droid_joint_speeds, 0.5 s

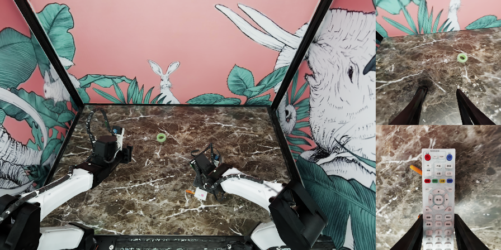R joints 42 82 44 -32 10 60, 234 -131 58, 35 9 -93, -31 -93 -20, 48. L joints -18 74 36 2 -10 -6, 360 214 136, 80 -9 -59, -12 -99 -1, 57. Camera -122 -56 882, 63 0 -77, 0 -100 1

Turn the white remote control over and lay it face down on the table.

[-0.17, -0.12, 0.02, 0.14, -0.61, -0.15, 0.59, 0.20, 0.06, -0.07, 0.27, 0.61, -0.45, 0.38]
